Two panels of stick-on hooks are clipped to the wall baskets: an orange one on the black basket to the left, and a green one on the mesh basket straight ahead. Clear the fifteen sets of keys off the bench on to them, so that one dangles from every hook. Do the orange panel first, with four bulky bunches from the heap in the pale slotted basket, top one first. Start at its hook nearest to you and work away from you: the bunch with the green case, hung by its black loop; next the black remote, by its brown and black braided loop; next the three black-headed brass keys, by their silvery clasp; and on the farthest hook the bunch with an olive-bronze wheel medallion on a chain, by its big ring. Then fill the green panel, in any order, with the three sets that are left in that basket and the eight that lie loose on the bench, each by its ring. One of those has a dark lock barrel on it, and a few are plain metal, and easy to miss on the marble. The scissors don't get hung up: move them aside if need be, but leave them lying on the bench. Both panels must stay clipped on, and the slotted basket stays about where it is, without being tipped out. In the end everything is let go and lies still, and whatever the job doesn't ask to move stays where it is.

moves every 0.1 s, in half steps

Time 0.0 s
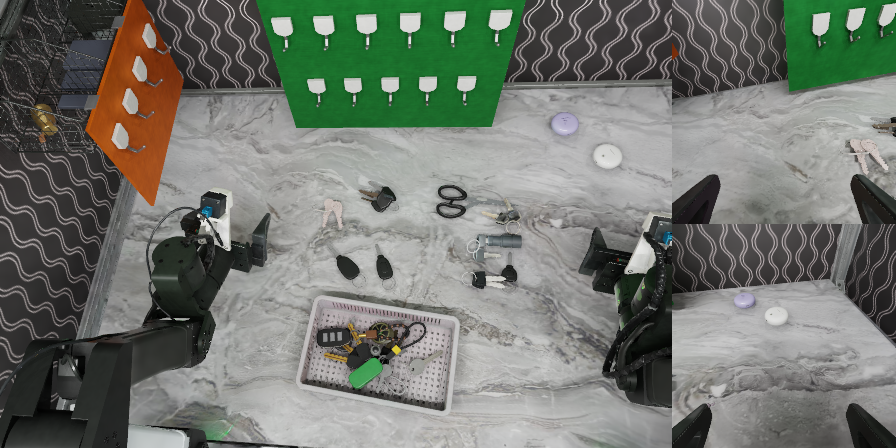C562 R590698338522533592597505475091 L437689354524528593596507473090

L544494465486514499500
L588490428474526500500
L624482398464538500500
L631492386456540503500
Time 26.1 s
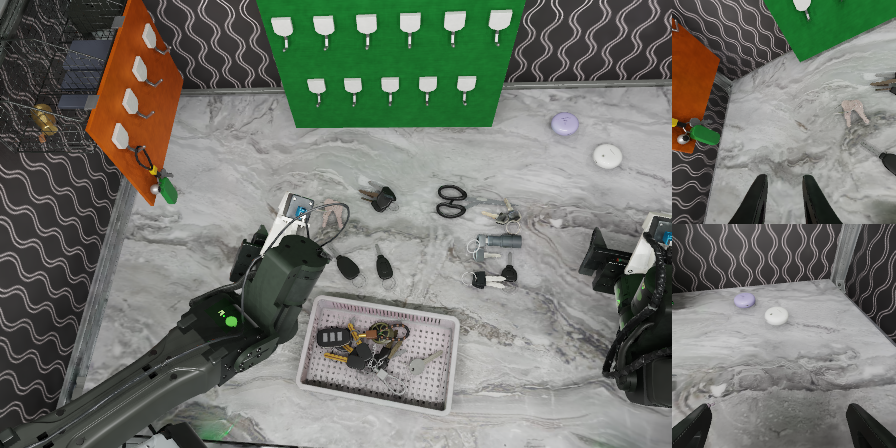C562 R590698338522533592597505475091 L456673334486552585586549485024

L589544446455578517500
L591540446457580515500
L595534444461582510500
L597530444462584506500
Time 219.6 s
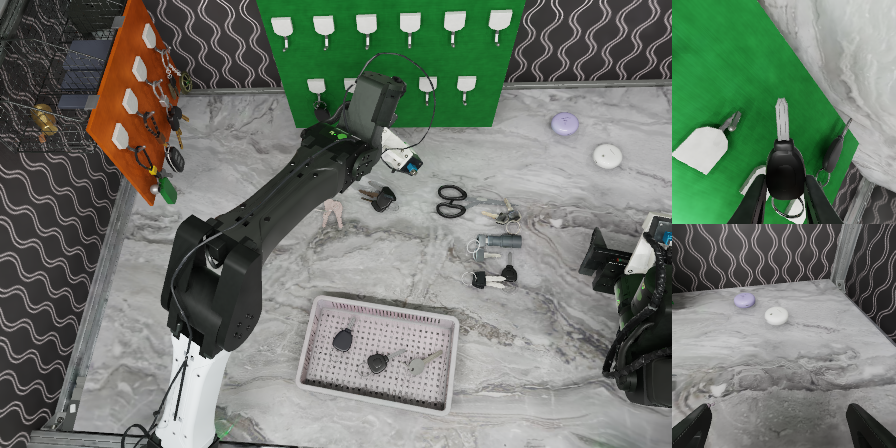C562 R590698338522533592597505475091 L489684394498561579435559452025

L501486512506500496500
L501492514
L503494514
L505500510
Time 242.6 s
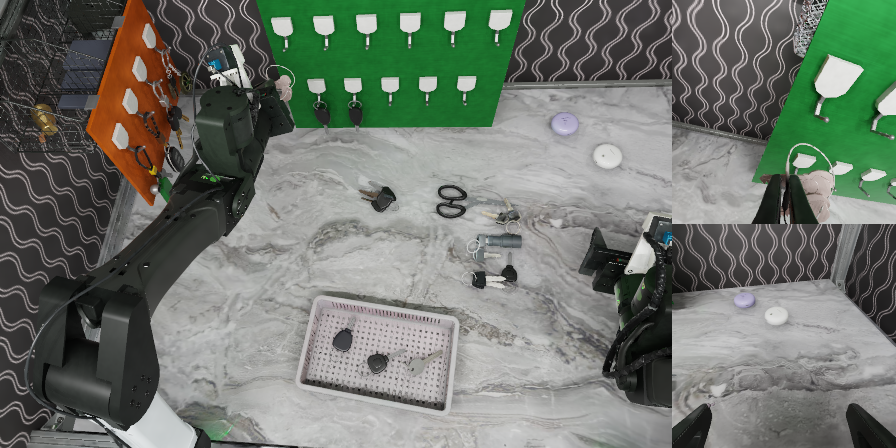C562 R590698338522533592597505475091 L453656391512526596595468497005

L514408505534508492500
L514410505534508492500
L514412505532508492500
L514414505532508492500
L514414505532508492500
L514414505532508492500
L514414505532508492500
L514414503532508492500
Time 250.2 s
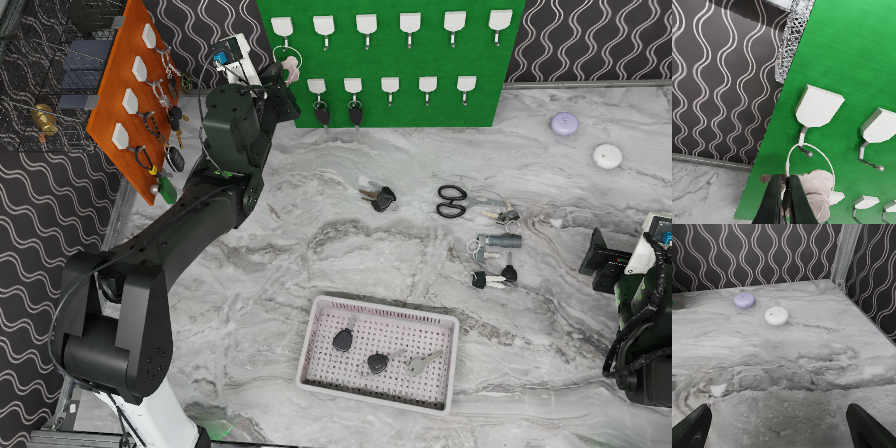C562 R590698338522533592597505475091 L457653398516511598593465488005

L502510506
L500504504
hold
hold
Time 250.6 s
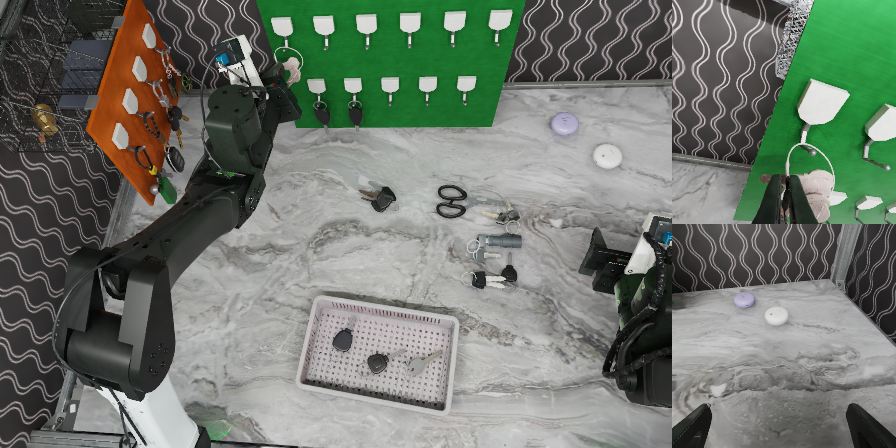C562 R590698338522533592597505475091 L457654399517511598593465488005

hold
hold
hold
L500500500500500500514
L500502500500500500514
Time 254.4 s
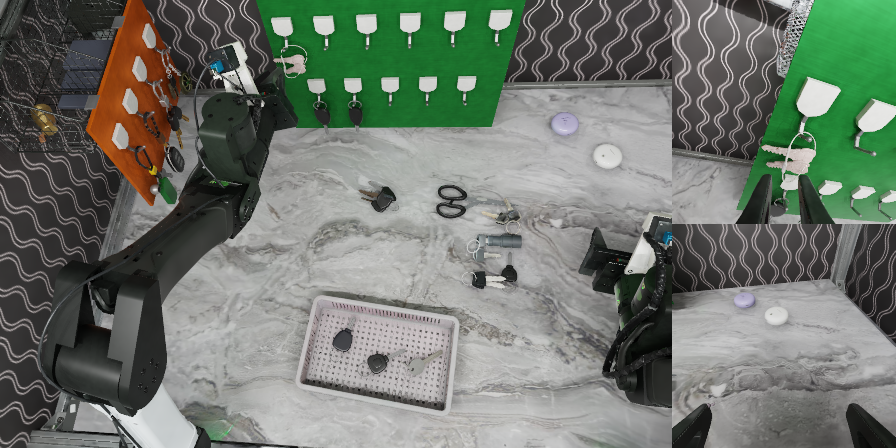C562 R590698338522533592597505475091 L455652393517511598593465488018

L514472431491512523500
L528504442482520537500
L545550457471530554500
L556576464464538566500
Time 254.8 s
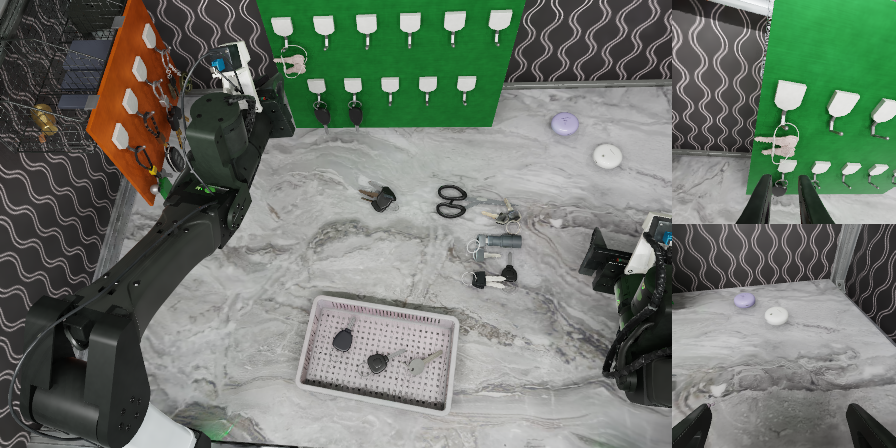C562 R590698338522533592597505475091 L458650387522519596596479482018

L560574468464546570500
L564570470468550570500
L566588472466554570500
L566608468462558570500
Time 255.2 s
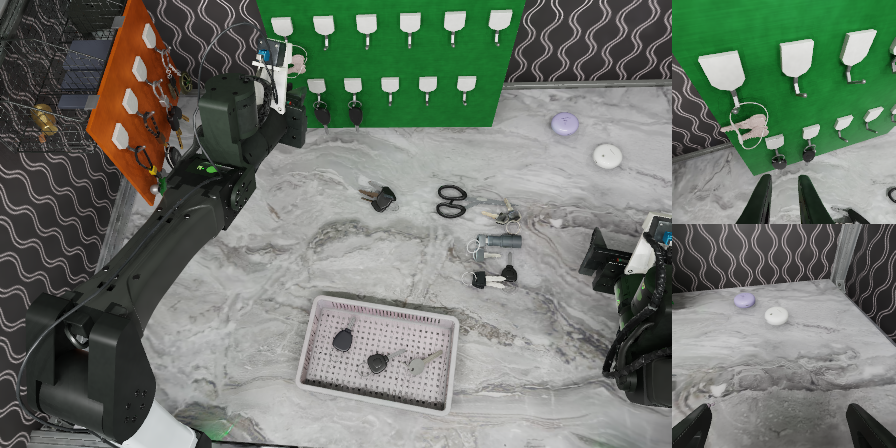C562 R590698338522533592597505475091 L467655385534538586592505462018

L566616464462562568500
L564612460464566566500
L563608456466570560523
L563606454467574556523
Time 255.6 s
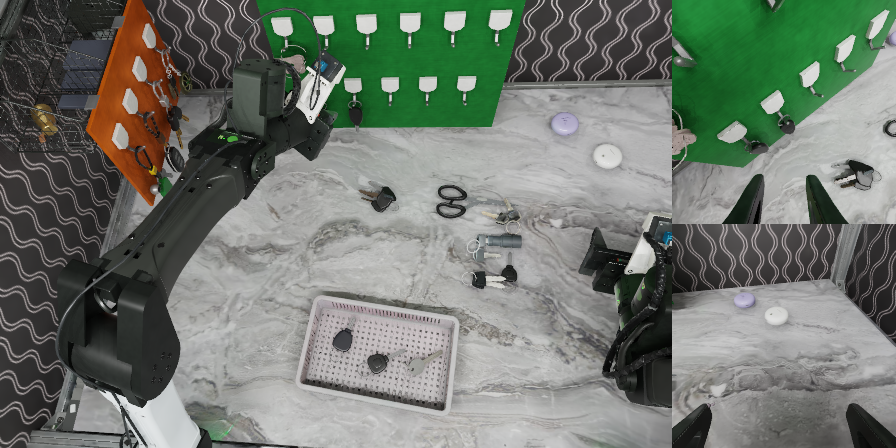C562 R590698338522533592597505475091 L477668384542560568572523435035

L563612450467578552533
L563614446467580548522
L563618442467582542514
L562620436464584536500
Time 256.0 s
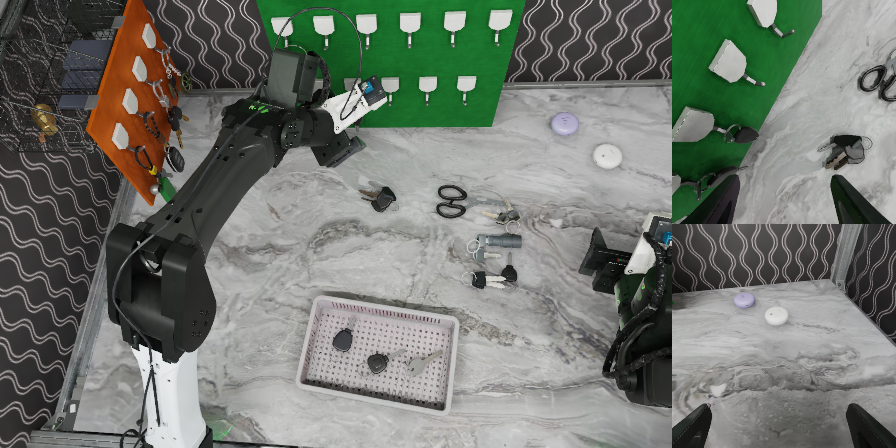C562 R590698338522533592597505475091 L487681383547576544538528412063

L560618434464584530500
L558618430464584526500
L542608427463568522500
L525598424463554518500
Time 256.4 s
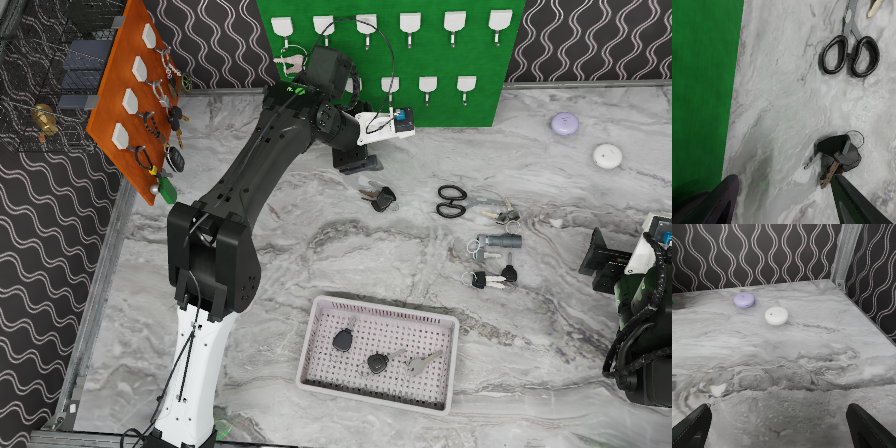C562 R590698338522533592597505475091 L496697382549585520502522402064

L507582425465534514500
L498570434467520510500
L496566440468512508500
L499566448470508508500
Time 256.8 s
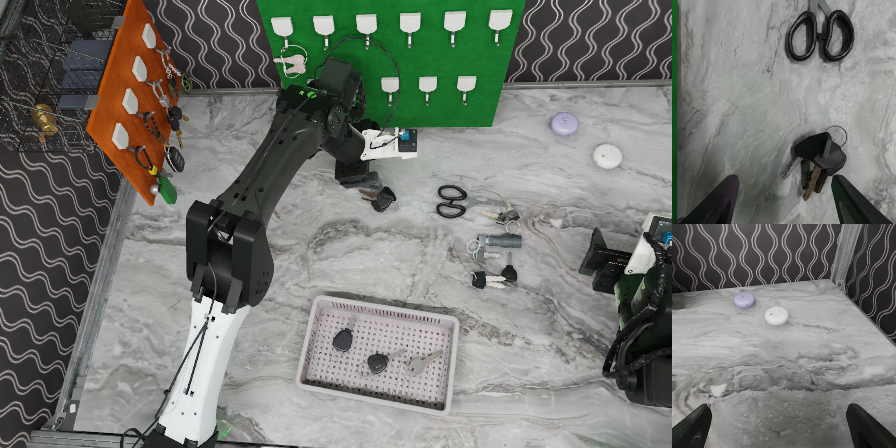C562 R590698338522533592597505475091 L496705378547588509493514401064

L499552454474506506500
L499538458478506503500
L502522460482506503500
L502516460482506503500
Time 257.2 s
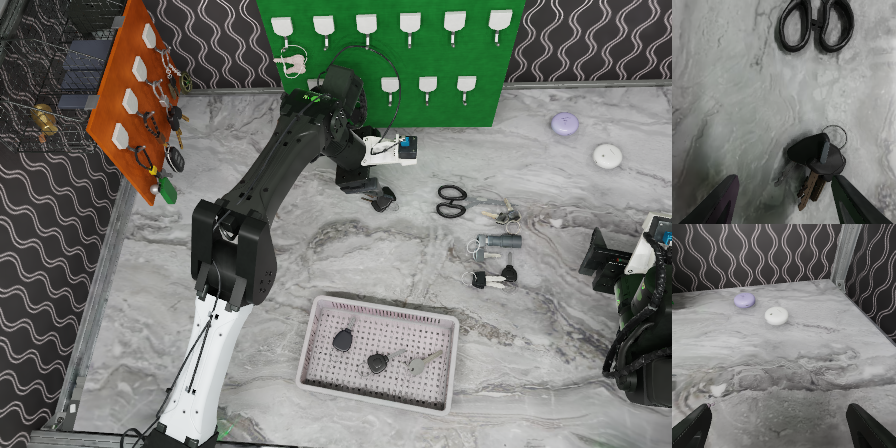C562 R590698338522533592597505475091 L496709377545589506492511401064

L502516460482504503500
L502516462482504503500
L502518462482504503500
L502518462482504503500
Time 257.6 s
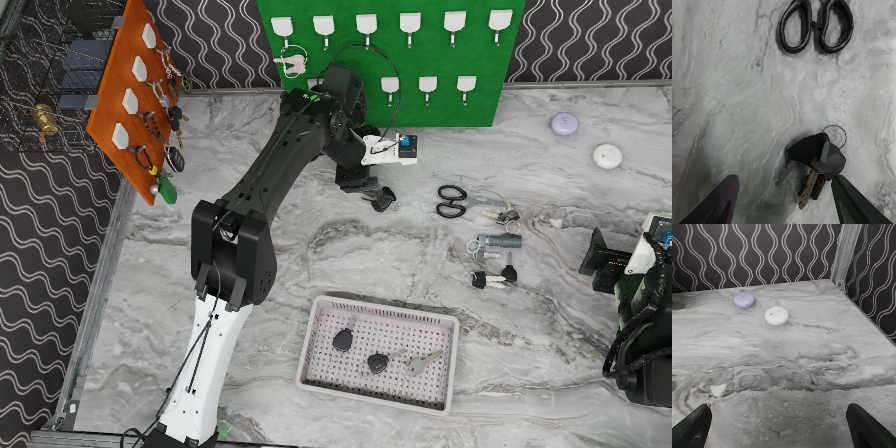C562 R590698338522533592597505475091 L496709377545589506492511401064

L502520460482504503500
L502522460482504503500
L502522460482504503500
L502522460482504503500
L502522460482504503500
L502522460482504503500
L502520462482504503500
L500516470486502501500
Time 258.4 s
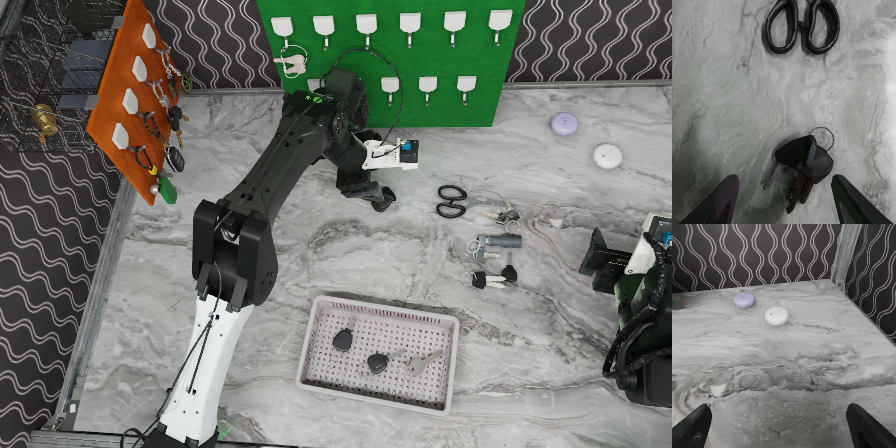C562 R590698338522533592597505475091 L496710374545589502490507401064

L499512482490502501500
L497510488494500500500
L498504494
L498504496
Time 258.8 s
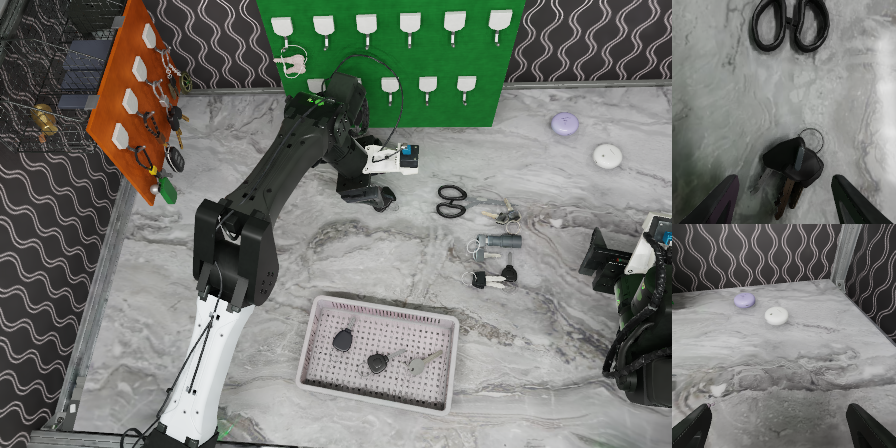C562 R590698338522533592597505475091 L496712372544590499490504401064

hold
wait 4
L504502498498502498500
L506508498498502496500
L508512498496504496500
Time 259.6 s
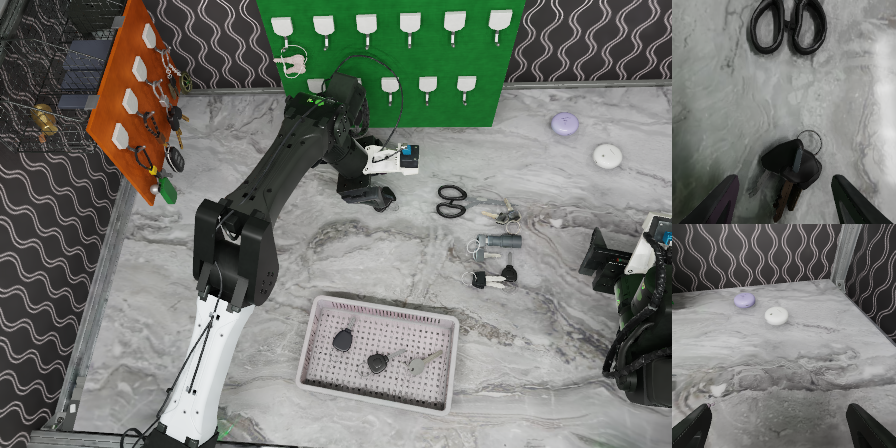C562 R590698338522533592597505475091 L496711372545589498490503401064

L508516498496504496500
L504522498496504498500
L500522496
L500520496496502500500
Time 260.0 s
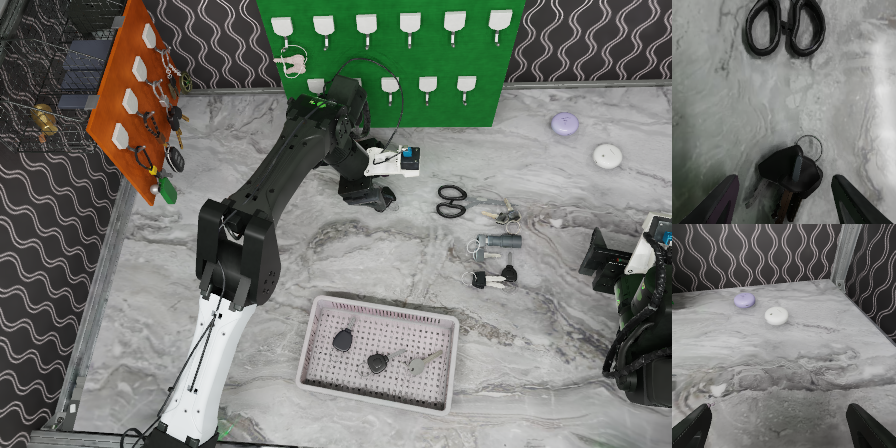C562 R590698338522533592597505475091 L497713372547588496488502401064

L500524496
L498530496494500502500
L498532494492500502500
L496534494492500502500
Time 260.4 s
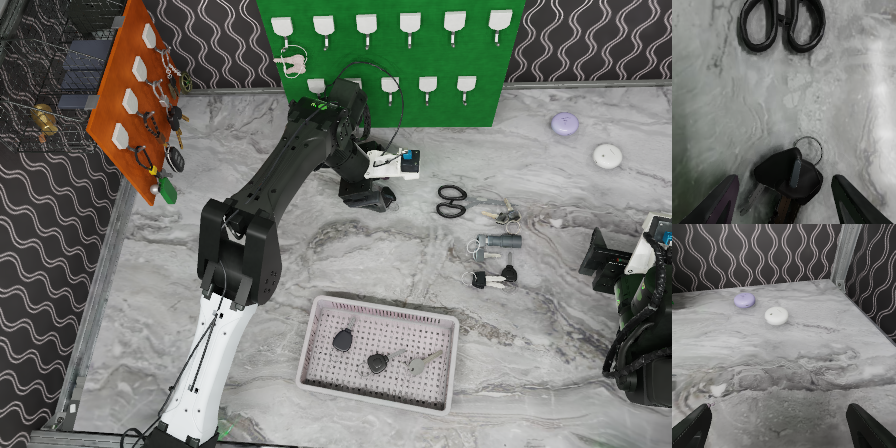C562 R590698338522533592597505475091 L497715371546588495488501401064

L498528496494500502500
L498520496
L498518496496500502500
L498524496
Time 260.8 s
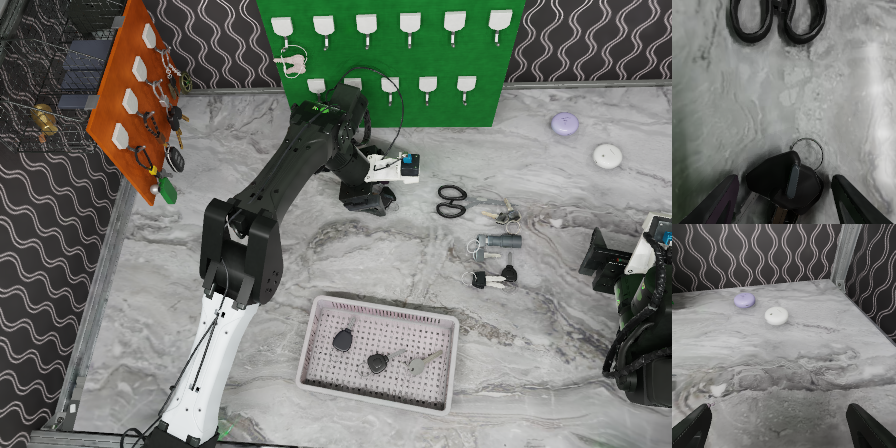C562 R590698338522533592597505475091 L497718371546589493488499401064

L498524496494500502500
L498524496494500502500
L498520496
L496518494
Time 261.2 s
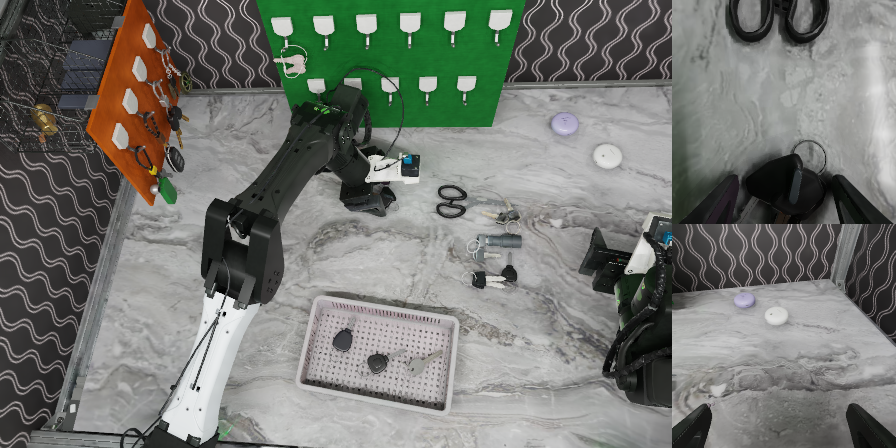C562 R590698338522533592597505475091 L497719371546588493488498401064

L494518494494500502500
L496518494
L496518494
L496518494
L494518494496500504500
L496518494496500504500
L494518494494500504500
L494518494494500504500
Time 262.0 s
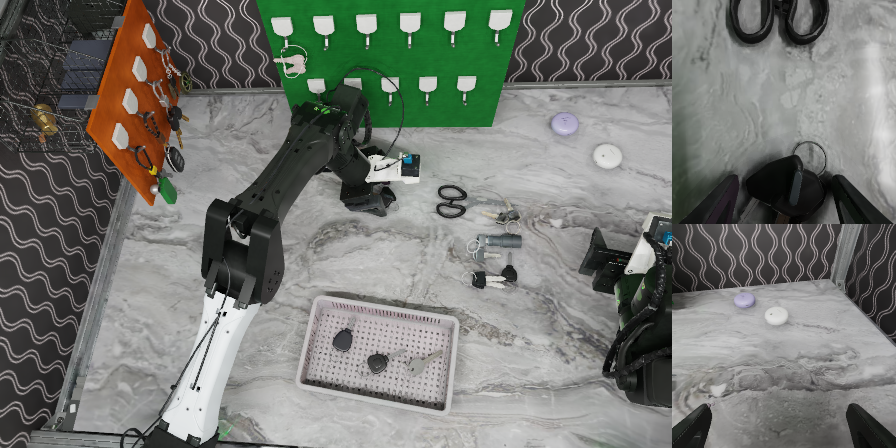C562 R590698338522533592597505475091 L498719371546588493488498401064

L494518494496500504500
L494518494
L492518495496500504500
L492518493494500504500
L492518493494500504500
L494518492496500504500
L494518492496500504500
L492518493494500504500
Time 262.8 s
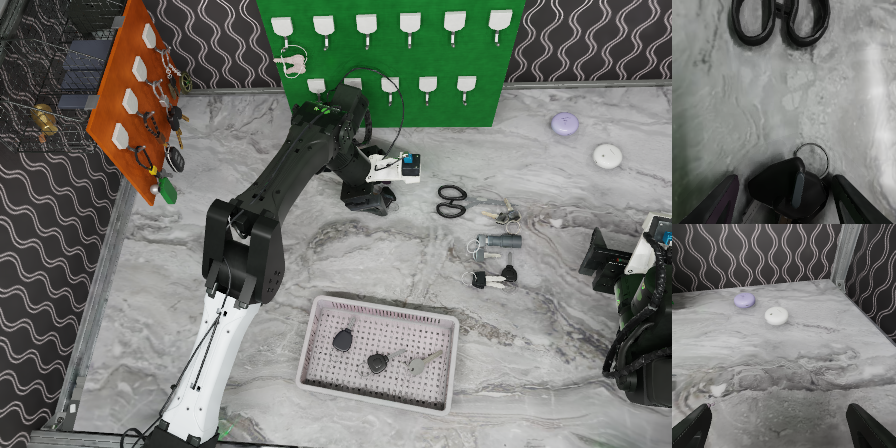C562 R590698338522533592597505475091 L498719371547588493488499401064

L500500500500500500500
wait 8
L500504500500500500495
L500506498498500500495
L500506498498500500494
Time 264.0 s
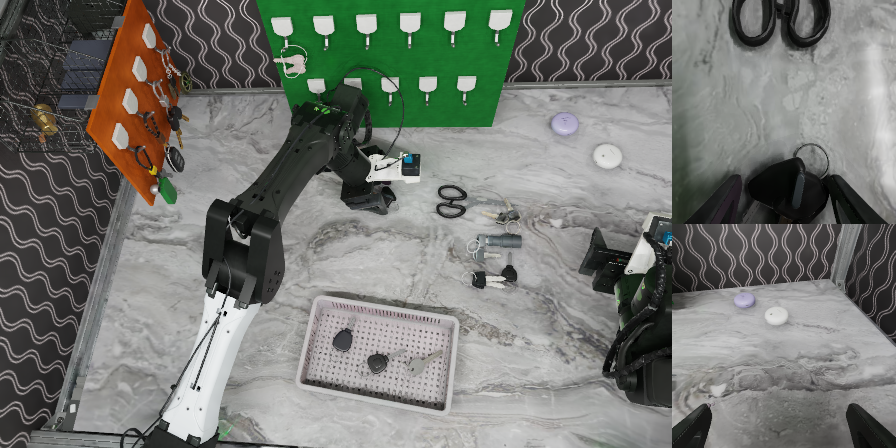C562 R590698338522533592597505475091 L498719371547588493488499401059

L498506498498500500494
L502472504506500498494
L505438510512500495494
L505422512516500493494
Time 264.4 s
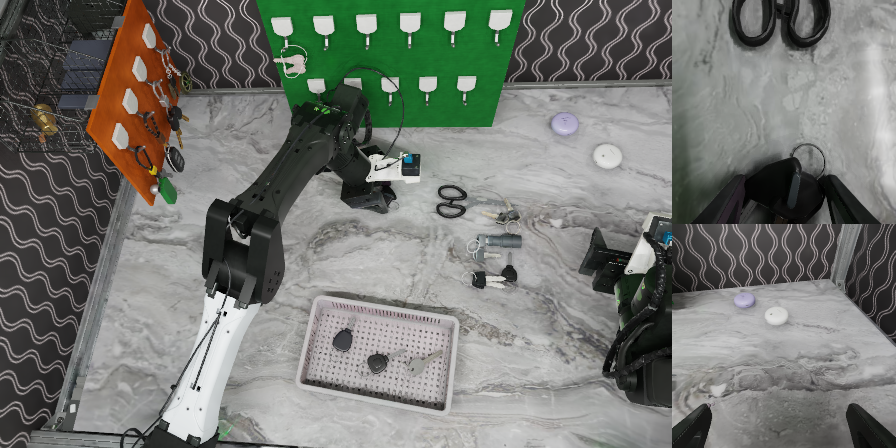C562 R590698338522533592597505475091 L498719371547588493488499401054

L507406514518500493495
L507410514518500493495
L507424514516500493507
L505440510512500495500
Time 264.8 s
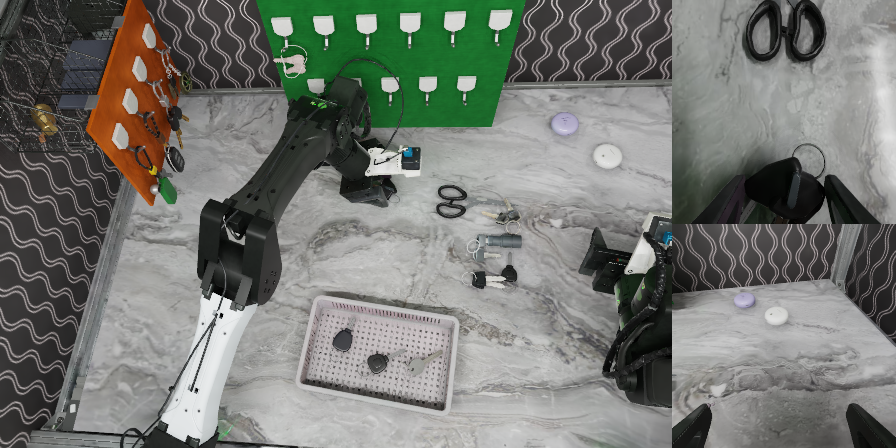C562 R590698338522533592597505475091 L498714372548587496487502401054

L505448510510500495500
L505448510510500495500
L505448510512500495500
L505452510512500495500
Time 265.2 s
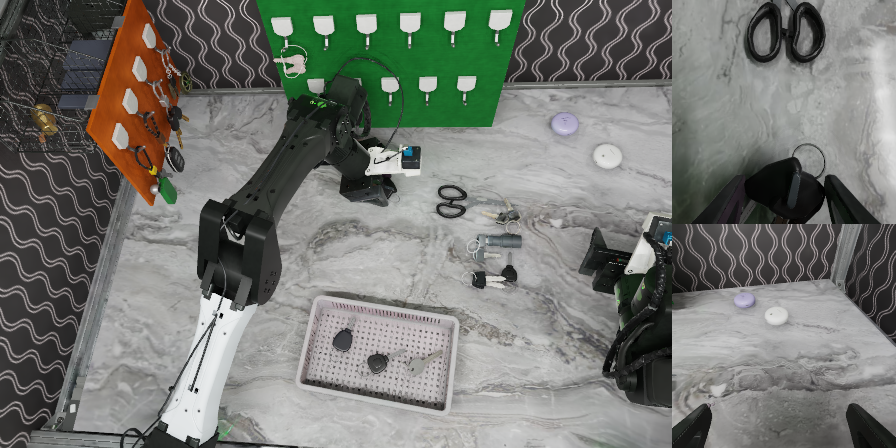C562 R590698338522533592597505475091 L498713372548587496487502401054

L505452510510500495500
L505452510510500495500
L505450510512500495500
L505452510512500495500
L505452510512500495500
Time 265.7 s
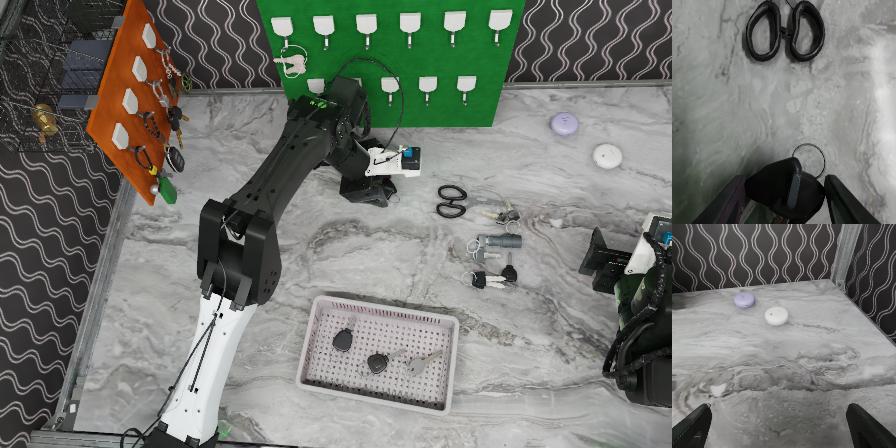C562 R590698338522533592597505475091 L498714372548587496487502401054

L505450510512500495500
L505448512512500495500
L505448512512500495500
L505448510512500495500
L505448510512500495500
L505448510512500495500
L505448510512500495500
L505448510512500495500
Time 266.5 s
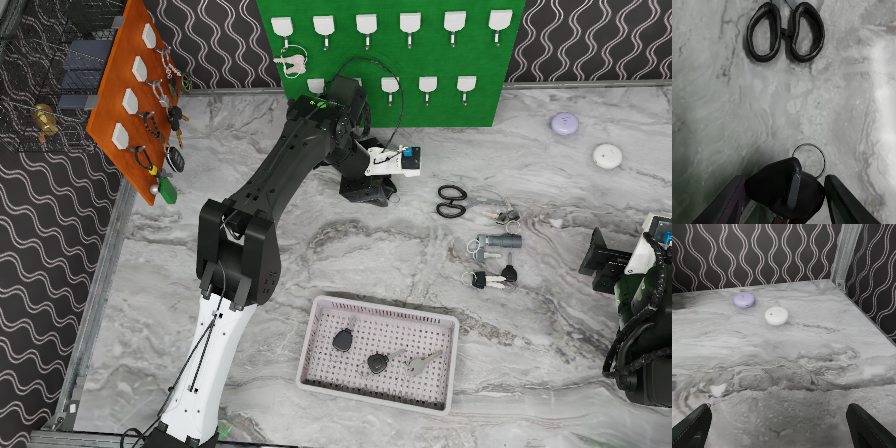C562 R590698338522533592597505475091 L498712372549587497487503401054

L505454510510500495500
L502470508506500498500
L502492504
hold
